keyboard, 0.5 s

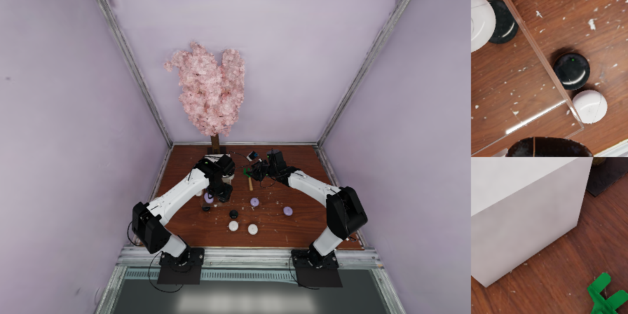R 78 703 500, -66 58 47, 58 0 82, 47. L -62 686 335, 15 99 4, 88 -11 -47, 44. Camera 876, -1 77 64, 100 1 0

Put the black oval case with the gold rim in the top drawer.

R> x1 L> a17 f28 w24 q2 l1 x10
